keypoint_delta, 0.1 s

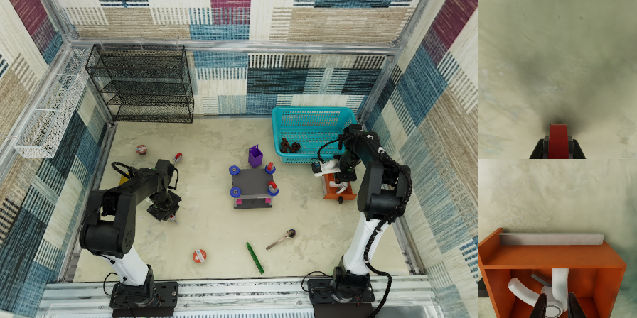R 385 925 555, -2 100 1, 3 -1 100, 18. L -231 959 416, 6 100 -6, 60 1 80, 19. Camera 982, 1 82 57, 100 -1 0

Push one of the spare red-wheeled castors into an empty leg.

R493469478465498553464484543 L527459495475500506497502537
